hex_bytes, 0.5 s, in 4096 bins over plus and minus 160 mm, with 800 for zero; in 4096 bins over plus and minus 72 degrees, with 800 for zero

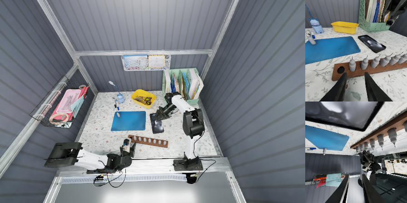R 21 729 421, -70 63 -35, 44 -2 -90, 27. L -159 821 273, 32 32 89, 95 -6 -32, 41. Camera 892, -1 77 63, 100 1 0

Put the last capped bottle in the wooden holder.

800800800800800800B37A625E08C291A81E74F8EF
